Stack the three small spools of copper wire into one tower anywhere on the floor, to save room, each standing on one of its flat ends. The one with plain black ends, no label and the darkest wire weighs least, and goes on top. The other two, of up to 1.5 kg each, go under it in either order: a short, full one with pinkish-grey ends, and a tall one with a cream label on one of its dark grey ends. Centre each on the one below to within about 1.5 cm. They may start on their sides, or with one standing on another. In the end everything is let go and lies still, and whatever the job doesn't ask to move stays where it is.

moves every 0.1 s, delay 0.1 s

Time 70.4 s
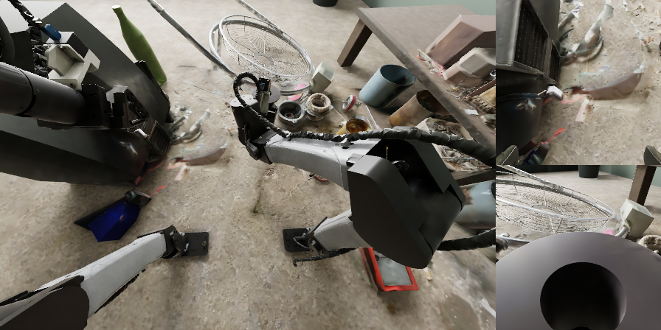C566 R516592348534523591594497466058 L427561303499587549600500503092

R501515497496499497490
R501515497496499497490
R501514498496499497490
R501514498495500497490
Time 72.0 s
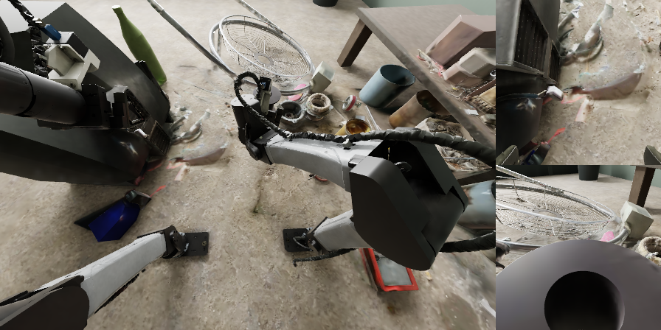C566 R517591348534522592594499466092 L427561303499587549600500503092

R501504500
R500504500
R500504500
R500504500
R500503500
R500503500
R500503500
hold
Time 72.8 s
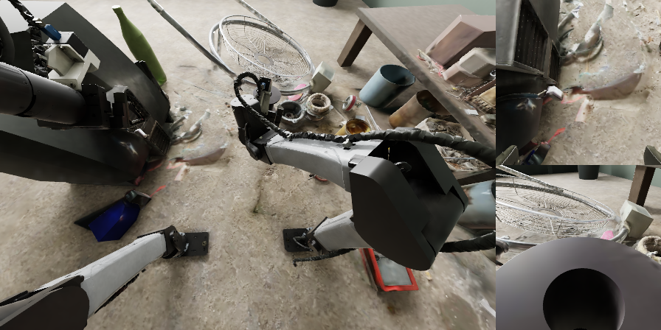C566 R517591348534522591594498466092 L427561303499587549600500503092

hold
R497499492
R495496485
R491491472
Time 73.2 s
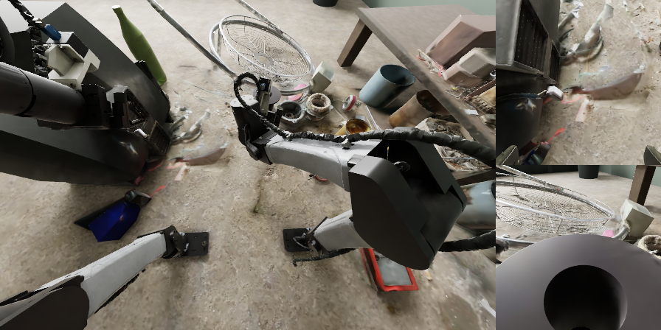C566 R516592348533523591594498466092 L427561303499587549600500503092

R491484462
R497479468502503501500
R500474468503504501500
R502475467502505500500
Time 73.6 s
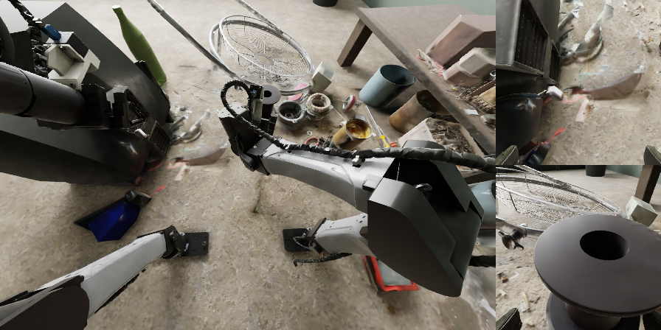C566 R510590338530524592595498469092 L427561303499587549600500503092

R500475465502504500500
R497466461502504500500
R498458460502505501500
R500457466503505501500
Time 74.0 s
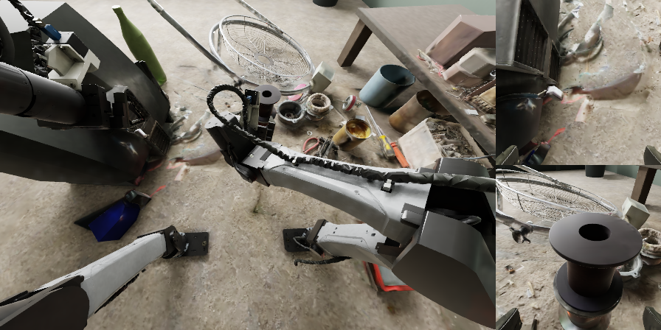C566 R506585328530524592595497470092 L427561303499587549600500503092

R505461472503505500500
R512476482502506499500
R512485490501505498500
R511488494502504499500
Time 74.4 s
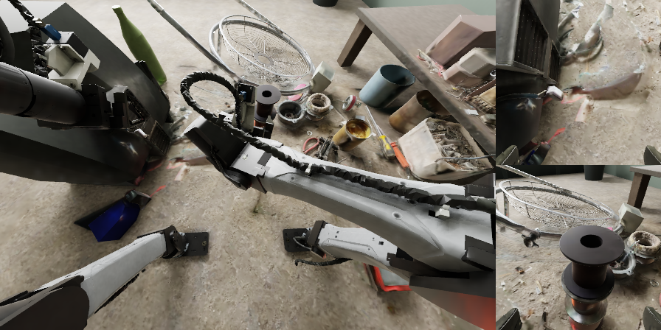C566 R504577321531524592595498469092 L427561303499587549600500503092

R509487496502503500500
R507486497503503501500
R506485498503503501500
R505486498504502501500
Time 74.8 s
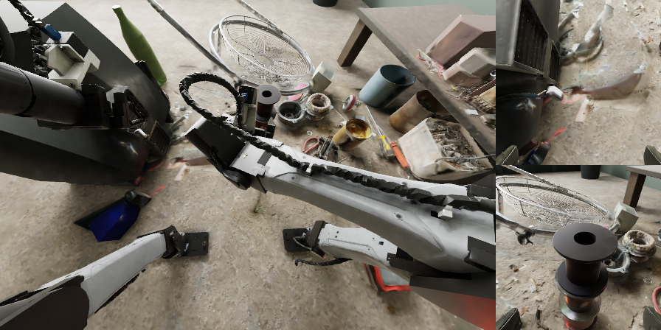C566 R505577320533524591594496467092 L427561303499587549600500503092

R504489498503501501500
R502494499
hold
R498502501
